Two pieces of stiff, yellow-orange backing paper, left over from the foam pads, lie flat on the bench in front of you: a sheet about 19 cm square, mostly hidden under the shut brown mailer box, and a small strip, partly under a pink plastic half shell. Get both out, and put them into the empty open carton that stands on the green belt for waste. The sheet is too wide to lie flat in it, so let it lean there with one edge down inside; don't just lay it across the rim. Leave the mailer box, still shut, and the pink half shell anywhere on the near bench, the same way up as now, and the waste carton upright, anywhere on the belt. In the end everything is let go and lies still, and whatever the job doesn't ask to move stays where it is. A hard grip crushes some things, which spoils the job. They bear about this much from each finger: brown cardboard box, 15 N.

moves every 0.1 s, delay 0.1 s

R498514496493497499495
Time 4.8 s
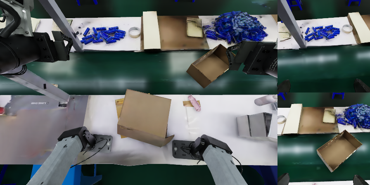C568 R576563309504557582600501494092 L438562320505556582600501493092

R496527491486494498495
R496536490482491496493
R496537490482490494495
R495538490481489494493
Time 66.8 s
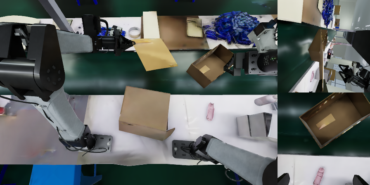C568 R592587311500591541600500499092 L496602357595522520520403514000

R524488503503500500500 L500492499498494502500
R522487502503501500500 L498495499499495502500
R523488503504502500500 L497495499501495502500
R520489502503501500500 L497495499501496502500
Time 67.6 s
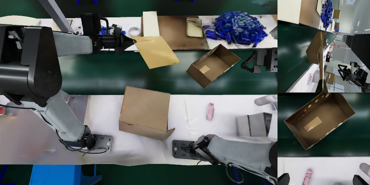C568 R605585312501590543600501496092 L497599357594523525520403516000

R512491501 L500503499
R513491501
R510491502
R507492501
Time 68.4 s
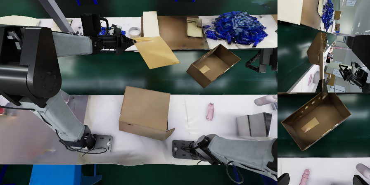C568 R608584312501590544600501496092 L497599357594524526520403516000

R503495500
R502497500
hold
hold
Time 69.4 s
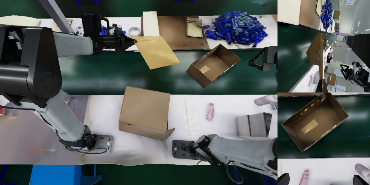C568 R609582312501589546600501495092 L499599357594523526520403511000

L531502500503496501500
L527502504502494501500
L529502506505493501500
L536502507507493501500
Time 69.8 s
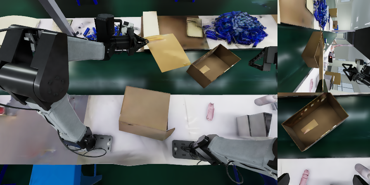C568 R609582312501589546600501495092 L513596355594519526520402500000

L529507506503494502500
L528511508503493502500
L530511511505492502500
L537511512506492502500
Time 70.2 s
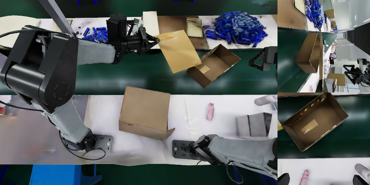C568 R609582312501589546600501495092 L524594353594517529520403490000

L531511512504493502500
L531506515507493501500
L533502517510493500500
L539502517511493501500
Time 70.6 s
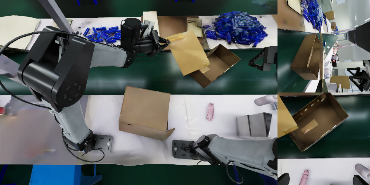C568 R609582312501589546600501495092 L536595352594516532522404484000

L531505514508494501500
L531504514509493501500
L534503515511493501500
L539503515512493501500
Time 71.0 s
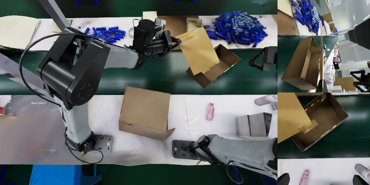C568 R609582312501589546600501495092 L548594352593513534522406475000

L533504513510494501500
L527505514508493501500
L522505516508493501500
L521505515507493501500
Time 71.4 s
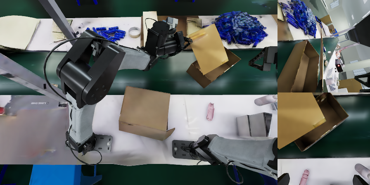C568 R609582312501589546600501495092 L559593352592510537523409467000

L519506513506494501500
L516507512505495501500
L513508512504495501500
L511509512503496501500
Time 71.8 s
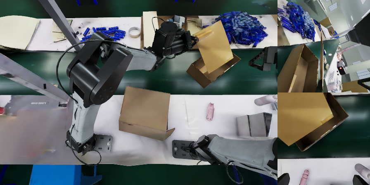C568 R609582312501589546600501495092 L565592352592508539524411461000

L510509511503496501500
L511510511503496501500
L511510511503496501500
L509511510502497501500
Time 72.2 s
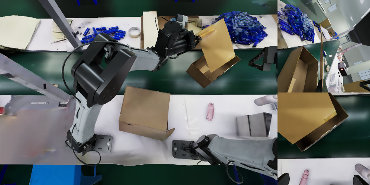C568 R609582312501589546600501495092 L568591353591507541525412459000

L506511510501497501500
L504510510500497500500
L503510510500497500500
L503511510500497500500
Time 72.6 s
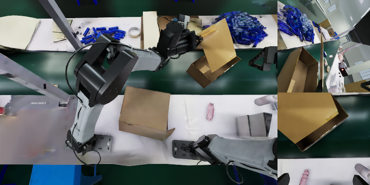C568 R609582312501589546600501495092 L569591353591506541525413457000

L503511510500497500500
L502509508
L501504505
L500497503
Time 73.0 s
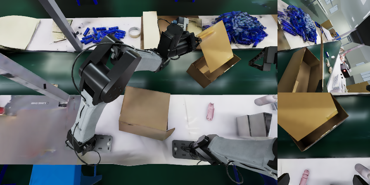C568 R609582312501589546600501495092 L570595355590508543527413459000

L500496501
hold
hold
hold
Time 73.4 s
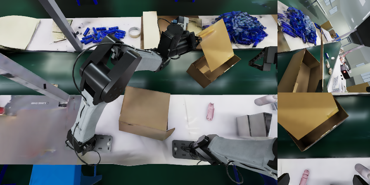C568 R609582312501589546600501495092 L570594355590507543527413458000

hold
L502514496
L505528492
L505534492498500502500
L504546489495500504500
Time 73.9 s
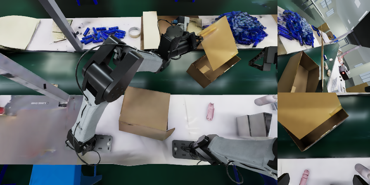C568 R609582312501589546600501495092 L571594355590502543524414455000

L502544490496500504500
L501543490496500504500
L499539491496500504500
L499535492496499504500
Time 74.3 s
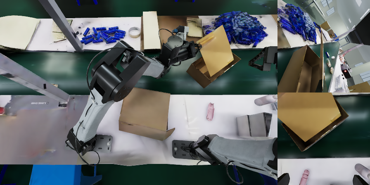C568 R609582312501589546600501495092 L573603352590503543524414455000

L498531493497499503500
L498529493497500503500
L498529493496500504500
L498529493496500504500
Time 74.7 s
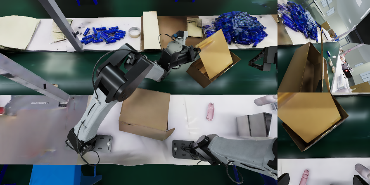C568 R609582312501589546600501495092 L574607351590503543524414455000

L497525493496500503500
L497525493497500503500
L497526493496500503500
L497525493496500504500
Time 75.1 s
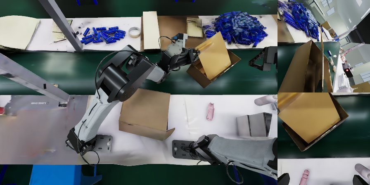C568 R609582312501589546600501495092 L575610351590503543524414455000

L497523493496500504500
L497520494496500503500
L496519495496500503500
L496519495496500503500
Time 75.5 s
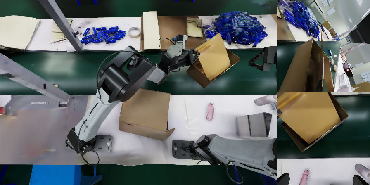C568 R609582312501589546600501495092 L575611350590503543524414456000

L496519495496500503500
L497515496497500503500
L498509498
L499503499
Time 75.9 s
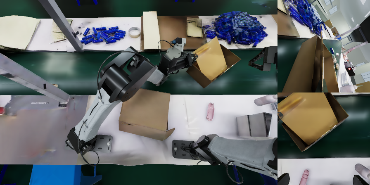C568 R609582312501589546600501495092 L574615349590506543526413458000

hold
hold
hold
hold
hold
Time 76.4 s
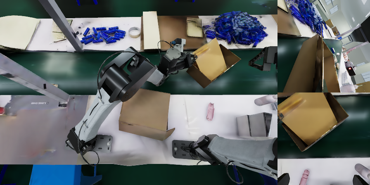C568 R609582312501589546600501495092 L574616349590507543527413458000

hold
hold
L500498500500500500514
L500498500500500500514
L500498500500500499510
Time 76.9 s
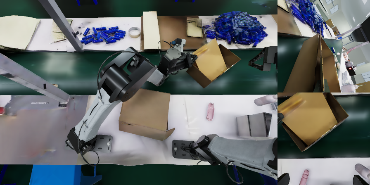C568 R609582312501589546600501495092 L574616349590508543527413459009

L500497500
L500498500
L500498500
L500497501501500500512
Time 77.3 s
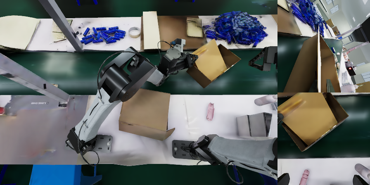C568 R609582312501589546600501495092 L574616349590508543527413459014

L499496502501500500512
L499496503501500500516
L499495504501500500511
L499495504501500500506
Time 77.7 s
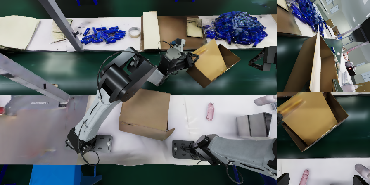C568 R609582312501589546600501495092 L574616349590508543527413459033

L499495503
L492494500
L484493497
L478491494
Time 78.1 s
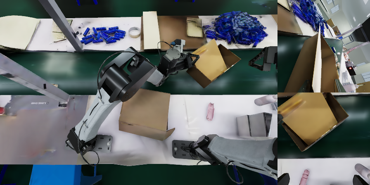C568 R609582312501589546600501495092 L573619348590510543528413460036

L476478495503500497500
L469458494505500496508
L464446491504501496508
L461437489504501496512
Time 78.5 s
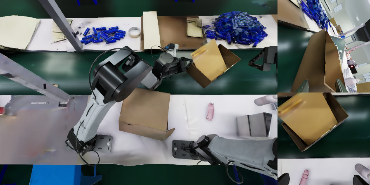C568 R609582312501589546600501495092 L564619344589512544530413462041

L460433487505501496509
L460438485504502497513
L460443484503502498509
L473460489503502498500
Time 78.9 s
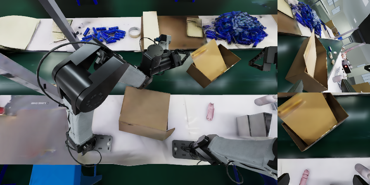C568 R609582312501589546600501495092 L551601339589510545529412461058

L486474495504502498500
L495490498502502499500
L496496499
L496495500
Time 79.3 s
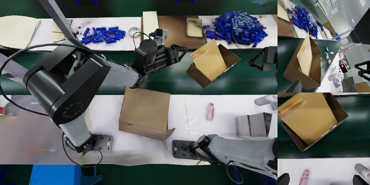C568 R609582312501589546600501495092 L547594338589507544527413460060

L496494500
L497494500
L498493500
L499494499
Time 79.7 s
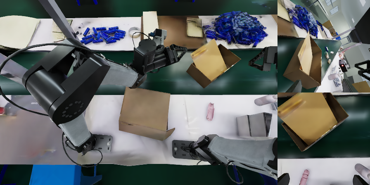C568 R609582312501589546600501495092 L546594338590508544527413460060

L499496500
hold
hold
hold
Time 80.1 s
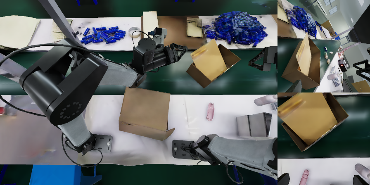C568 R609582312501589546600501495092 L546593338590507543526413459060

hold
hold
hold
hold
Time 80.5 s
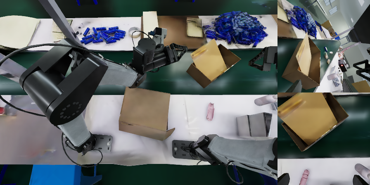C568 R609582312501589546600501495092 L546593338590507543526413458060

hold
hold
hold
hold
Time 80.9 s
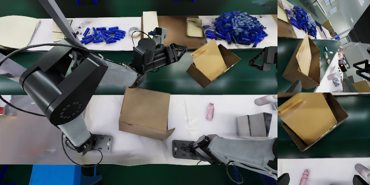C568 R609582312501589546600501495092 L546593338590507543526413458060

hold
hold
hold
hold
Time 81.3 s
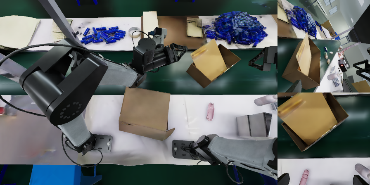C568 R609582312501589546600501495092 L546593338590507543526413458060

done
